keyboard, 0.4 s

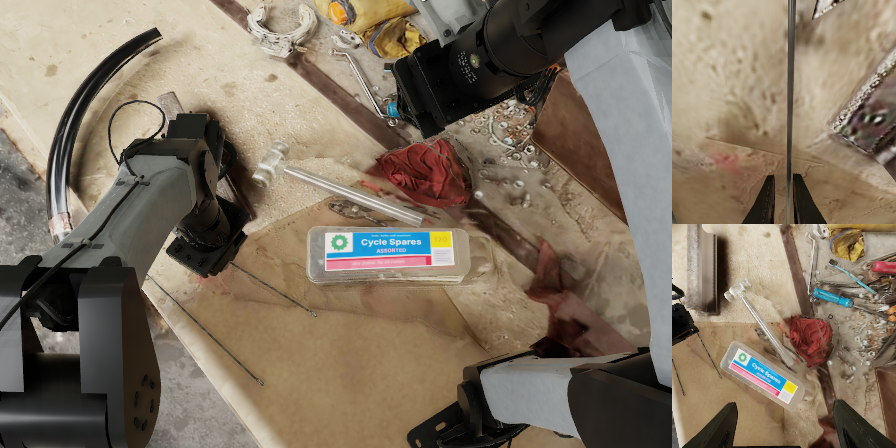R 97 381 339, -21 89 41, 87 -2 49, 71. L -163 677 297, 4 100 1, 53 -3 85, 15. Camera 681, 0 89 46, 100 0 0

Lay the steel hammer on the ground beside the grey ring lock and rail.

R> a47 f59 w29 i1 q12 j1 x22 L> a3 r51 s2 i1 e2 j1 z15
